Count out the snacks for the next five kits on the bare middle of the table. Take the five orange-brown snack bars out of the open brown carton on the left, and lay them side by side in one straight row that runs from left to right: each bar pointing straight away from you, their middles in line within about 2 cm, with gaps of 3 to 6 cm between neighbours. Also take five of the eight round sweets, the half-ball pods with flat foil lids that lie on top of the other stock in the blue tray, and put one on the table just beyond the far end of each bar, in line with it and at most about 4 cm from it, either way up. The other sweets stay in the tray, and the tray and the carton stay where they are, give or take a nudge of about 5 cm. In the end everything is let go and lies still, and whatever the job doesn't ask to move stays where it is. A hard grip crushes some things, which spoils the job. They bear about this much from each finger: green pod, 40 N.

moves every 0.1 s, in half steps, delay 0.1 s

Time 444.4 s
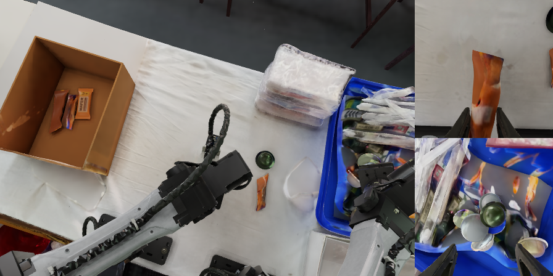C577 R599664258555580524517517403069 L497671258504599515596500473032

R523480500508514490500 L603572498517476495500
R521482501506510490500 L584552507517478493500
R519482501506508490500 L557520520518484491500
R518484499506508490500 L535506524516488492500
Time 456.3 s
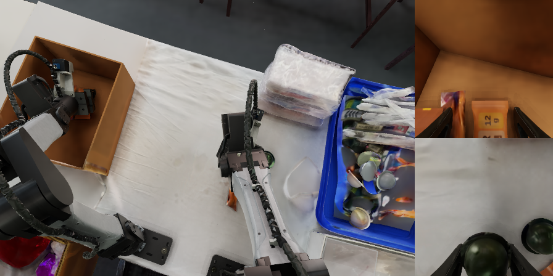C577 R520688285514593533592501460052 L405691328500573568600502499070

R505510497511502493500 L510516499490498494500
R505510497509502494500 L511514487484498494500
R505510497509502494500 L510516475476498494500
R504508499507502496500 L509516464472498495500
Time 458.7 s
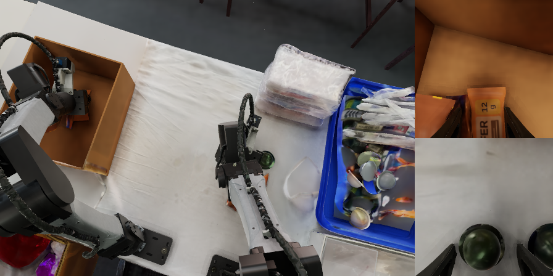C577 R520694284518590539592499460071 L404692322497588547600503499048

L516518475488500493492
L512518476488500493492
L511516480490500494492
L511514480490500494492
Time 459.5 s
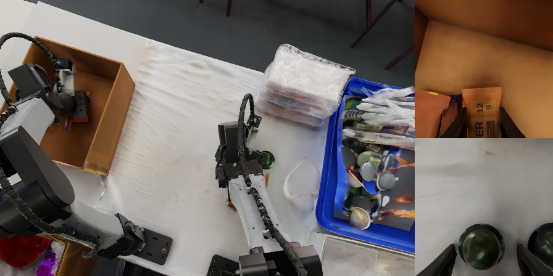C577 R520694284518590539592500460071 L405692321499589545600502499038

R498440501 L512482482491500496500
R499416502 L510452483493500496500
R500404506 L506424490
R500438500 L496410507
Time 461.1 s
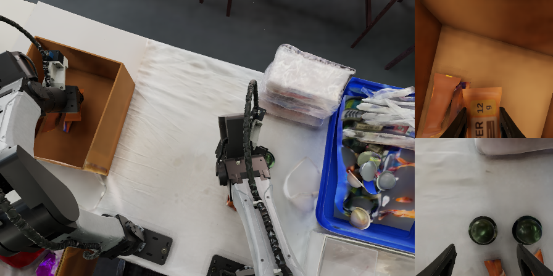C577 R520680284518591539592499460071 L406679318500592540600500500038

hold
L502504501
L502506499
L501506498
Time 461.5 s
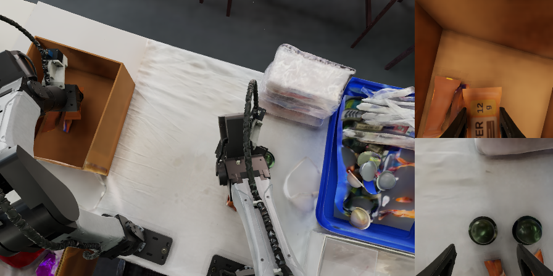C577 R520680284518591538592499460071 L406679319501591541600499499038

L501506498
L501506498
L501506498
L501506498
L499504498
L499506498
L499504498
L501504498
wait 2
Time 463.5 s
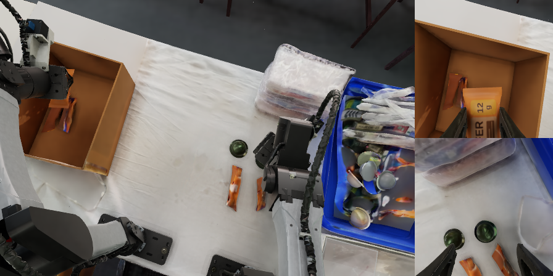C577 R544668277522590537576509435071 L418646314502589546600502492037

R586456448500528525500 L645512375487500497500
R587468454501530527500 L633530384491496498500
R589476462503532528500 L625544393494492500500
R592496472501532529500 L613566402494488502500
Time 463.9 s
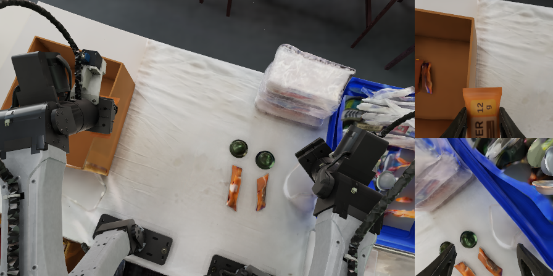C577 R564659270522591535557517420071 L445646296508590542598499482037

R591508478502534531500 L603582411497486503500
R593512484504534530500 L593592422501482504500
R596510487508538529500 L589592431505478503500
R590508489509538527500 L589588439509476502500
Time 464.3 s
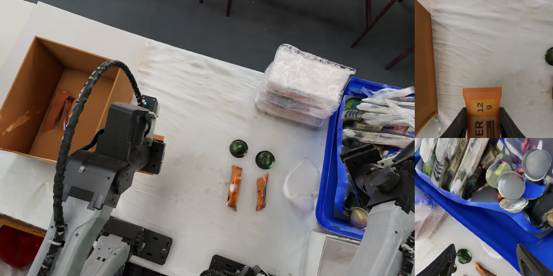C577 R584660266519593531536523409071 L467660278511593535597498475037

R582508491509536527500 L591586447512474499500
R556506493508528523500 L591584451514472498500
R536506495506522521500 L590582456515470496500
R505504497505512517500 L571564471517470493500
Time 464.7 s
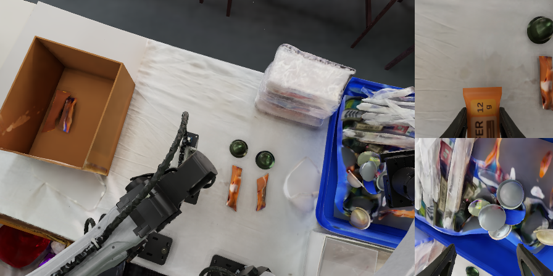C577 R600661265518594530516528405071 L485675264510594534596501471037

R492504500504506514500 L554550486517470493500
R482504501503502512500 L526520505516472490500
R484504502503502510500 L508506514514478492500
R486502502503502510500 L494498516513484494500
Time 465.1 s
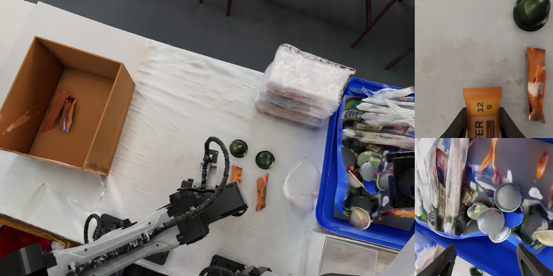C577 R602661264516594530511529405071 L495684258507593535598501478037

R486502502502500508500 L489498513512488499500
R488502501502500508500 L487500512511492501500
R492502500 L484500510509494504500
R496502501 L486502508507496504500
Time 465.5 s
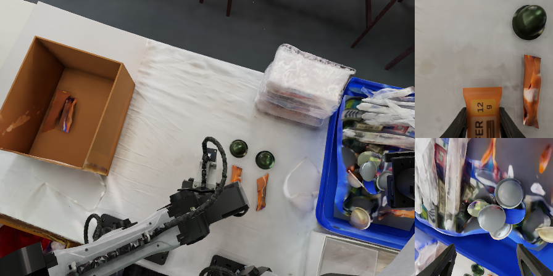C577 R600661265513594531510530405071 L495683259508592538598499482037

L489500505505496503500
L492500502
hold
hold
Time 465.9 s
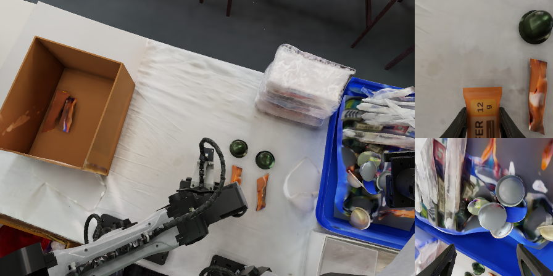C577 R600662265512594531510530405071 L494683260506591541599500484037

hold
hold
R500510500497508495500 L501506504
R499520502494516491500 L502512508
R497540505489528482500 L504522514
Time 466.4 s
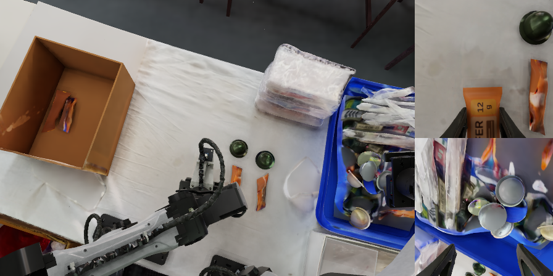C577 R600662265513594531508530405071 L494684260506591541599500485037

R495550505486538477500 L505532519
R500548508486542471500 L506536523
R514534507489544466500 L508534523
R528526505494536469500 L512526515
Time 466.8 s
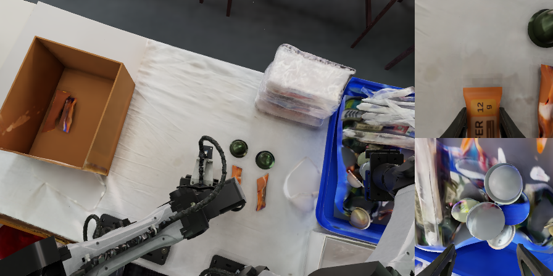C577 R596673266520596519496520402071 L493688263504591541599502486037

R532526504497528474500 L513522509499506496500
R533528502499518482500 L511520503499506496500
R525536502499512488500 L509522502
R516538500498506492500 L507522502
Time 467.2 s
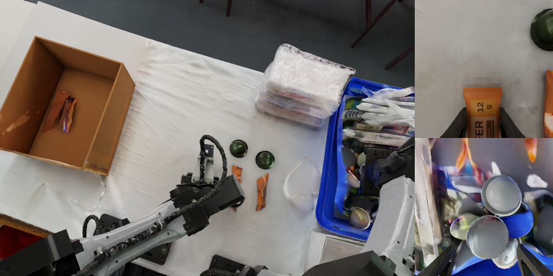C577 R600676267532594515486521403071 L494691264505591542599501484037

R514532498496504493500 L507520502
R509522496497502495500 L506514500
R507516494497502495500 L504510501
R502510493497502495495 L504508499496502499520
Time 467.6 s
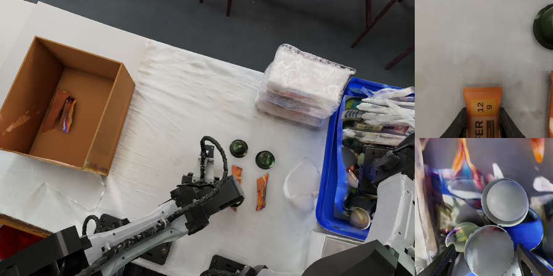C577 R602680268533593515485521403071 L494693265506590542599501484037

R500510494497502495495 L502508499496502501520
R500510492495502495492 L501508498494502502512
R501510489495502497492 L501508498
R500508492497502497492 L502506499
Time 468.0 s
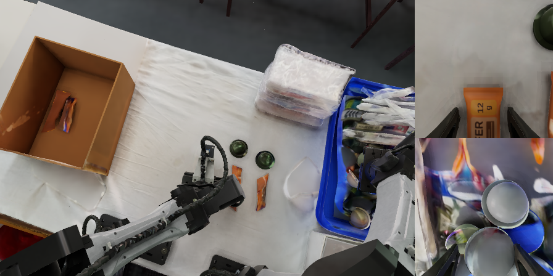C577 R602680268534593515485521403063 L494693265506591542599501484056

R501504496498500499492 L504502499
R499502498499500498492 L504500501
R501498502499500498492 L504500499
R501498502500500500492 L504500499
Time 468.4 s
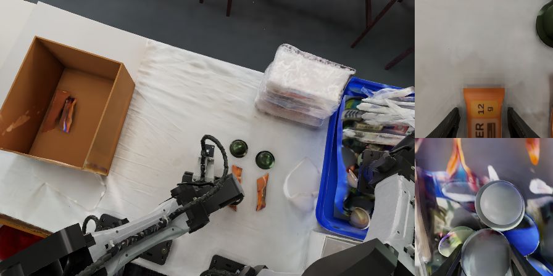C577 R602681267535593513484520403052 L494694265506591541599501483056

R500498500500500500495
R499498502500500500495
R496472501500500500506 L502470499
R492446500 L502442499
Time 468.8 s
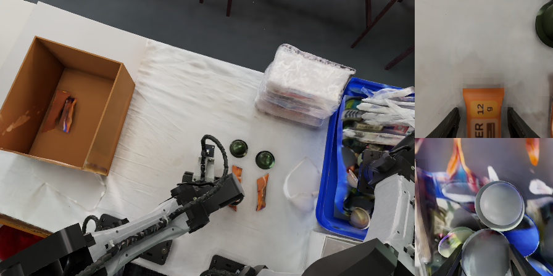C577 R602681267535593513484519403051 L494694265506591540599501483056

R491424498 L502416501
R489404499 L496408501
R491420498 L484442496
R493444496 L475476492498498509500
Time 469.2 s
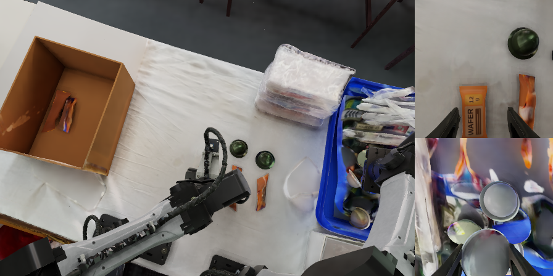C577 R602674267535593512484519403051 L498682266511590542598496483056

R492472494 L473498491499498511500
R493482496 L480498493500498506500
R498480501 L487496497
R499478502 L489496499
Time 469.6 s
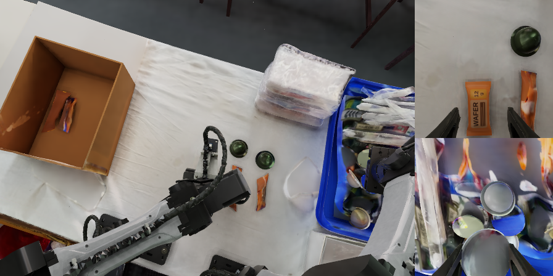C577 R601671266534593512484518403051 L496681265508591540598499483056

R501478502 L492496500
R501480504 L494496500
R501484504 L494498502
R501492504 L496500501
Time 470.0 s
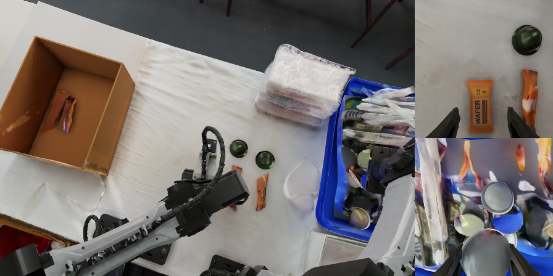C577 R600669266535593512484519403051 L495680265508591540599499483056

L497500503
hold
hold
hold
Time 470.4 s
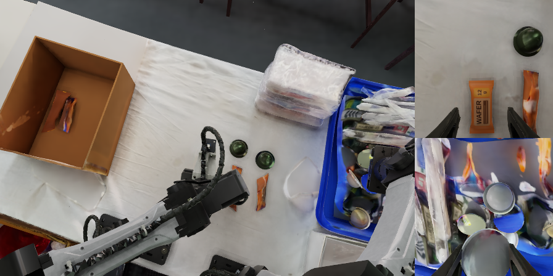C577 R601668267535593513484519403051 L495680265507591541599500484056

hold
hold
R492484502501488498500 L479488508
R486466502500478494500 L459474517498500501500
R450448505500458485500 L423448531494500502500
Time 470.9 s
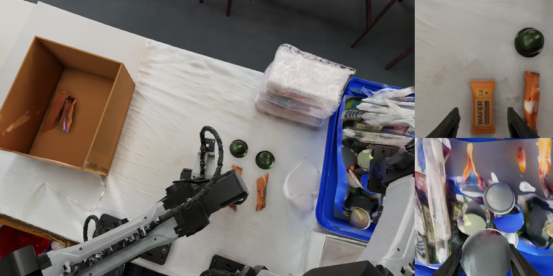C577 R600668267536592513485520403051 L494679266507591542599499485056

R415442508499442480500 L401432534490504503500
R380464507497434480500 L387418536488508503500
R368486508496434478500 L392408537488516503500
R366506509497438480500 L393408534486520504500
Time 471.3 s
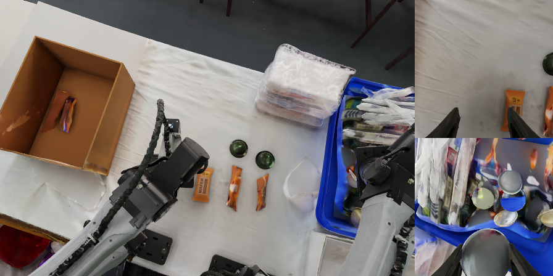C577 R586658268540588525513521403051 L475668274502591542600499496056

R370514509496442478500 L397412533484526502500
R377516514498446476500 L397416533484528500500
R380520517500450475500 L399420539485530498500
R384530522500456477500 L396438544486530495500
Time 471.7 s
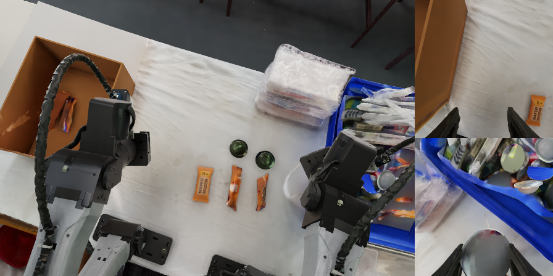C577 R561659269537585537546518413051 L452652283498593538600502501056

R384538524500460477500 L392454551488530493500
R389544527501466479500 L387474557490528492500
R392548529503472481500 L384478562494526493500
R395548532506476482500 L382488568496522493500
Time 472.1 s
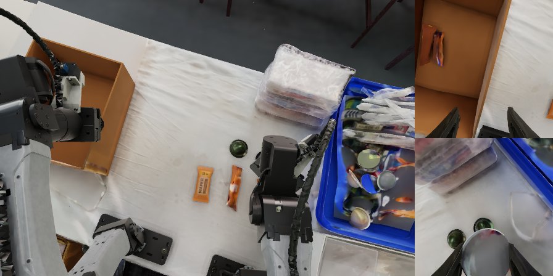C577 R538664272533583546570511430051 L428647291498596528600502499056

R393552534506476482500 L376494572497520495500
R393556534504476482500 L389534566497516495500
R394554536506478484500 L402570559495514495500
R398552535506478484500 L429608546492510494500
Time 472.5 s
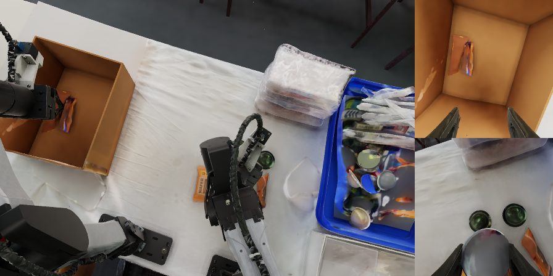C577 R517672277529580552584505446051 L406650300499598521600501497056

R402546536509480485500 L440624547497508497500
R422530535510484489500 L454604543502506501500
R441516536513490493500 L464586536505504503500
R472504528511498495500 L475546531507502502500
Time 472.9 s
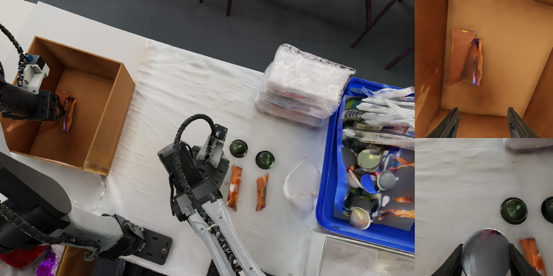C577 R500680280526579555591499459051 L398669303503599513600498495056

R491502519509502496500 L482522527509502502500
R503502512505504497500 L491510519508502500500
R504502509503504497500 L494508516506502498500
R504504509 L497508513505502497500
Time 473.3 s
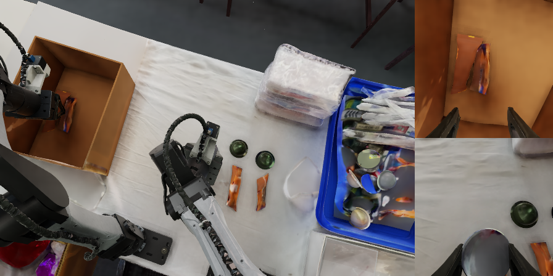C577 R498680282526577558592499461051 L396672305500599514600501495056

R504504509 L499508511505502497500
R504506507 L499508511505504497500
R503504503 L502506508503502495500
R503500503 L505504505
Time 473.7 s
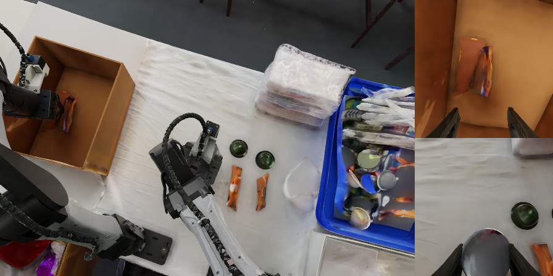C577 R498680282527577558592498460051 L395673306500599516600501495056

L505502503
L503496503
L502496501
hold
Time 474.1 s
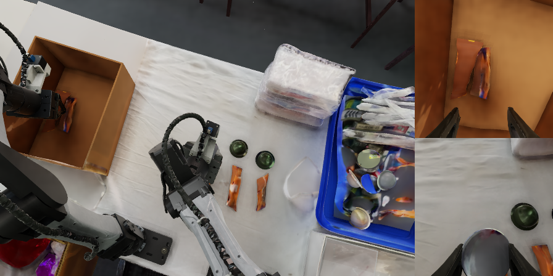C577 R498680283527576559591499460051 L396673307502599516600499495056

hold
hold
hold
hold
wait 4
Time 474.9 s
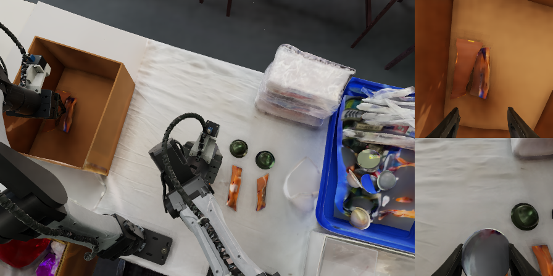C577 R498680283527576559591499460051 L396673307502599516600499495056

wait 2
R500506500502500499500 L496526493501504502495
R500510500 L494554485501508502495
R502518499506500498500 L494584477500512500492
R503524497507500496500 L491598475500514500495
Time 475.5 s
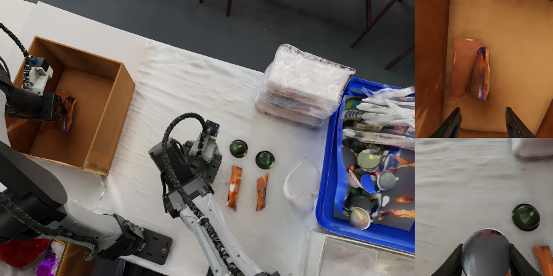C577 R497680283527576560591500460051 L396677305502599515600499493051

R507532494509500494500 L489584490505512503500
R505534495509500494500 L490570503505508503500
R503530495509500494500 L492550510507506504500
R503524497507500496500 L493540512507504502500
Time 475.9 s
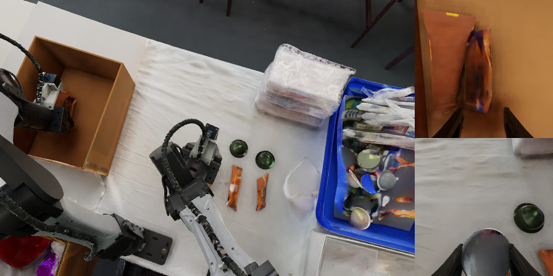C577 R498684283528573562591499459051 L395689302503599514599498489047

R501520498505500497500 L499530504
R503518497 L501524502
R504520493 L509518510
R506522490 L518516522
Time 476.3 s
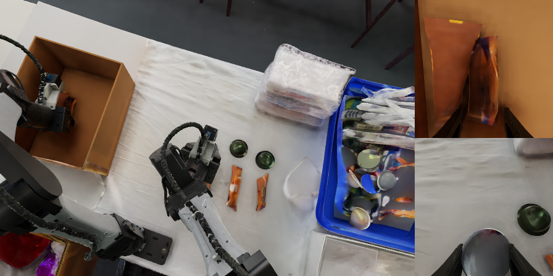C577 R497686284529571564591500459051 L394691304502599516599500488047

R506524490 L520520528
R506524490 L517518533
R506518490 L509512525
R505514488 L502508516
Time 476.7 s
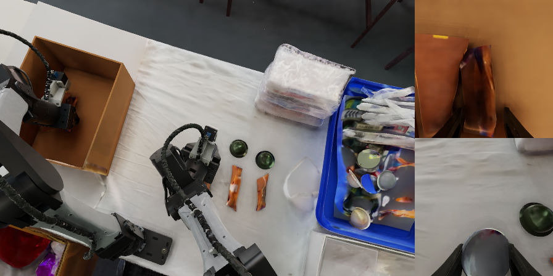C577 R497688284529571564591500459051 L397693307503599515599499486047

R505512488499498496520 L500506508502498499495
R505512488499498496520 L500506508502498499495
R507512488499498496512 L500506506502498499492
R507512486 L502506506502498499492
